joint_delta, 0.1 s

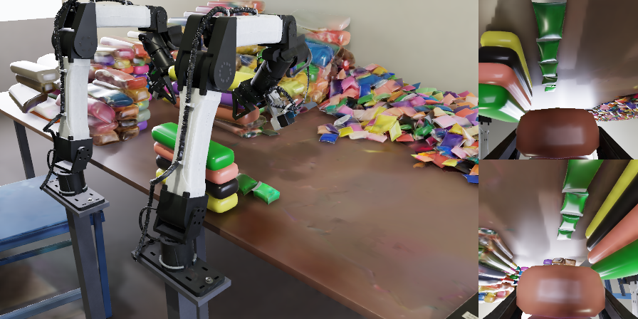R joints 9 108 105 -81 -35 95, 352 -62 204, 0 58 -81, -100 -8 -5, 69. L joints 8 100 95 -84 36 -86, 332 162 203, 10 -58 -81, 99 9 6, 70. Camera -413 -786 529, 66 64 -40, 70 -72 0

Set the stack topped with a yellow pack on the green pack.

R471418429472488471476 L467430459485499465475
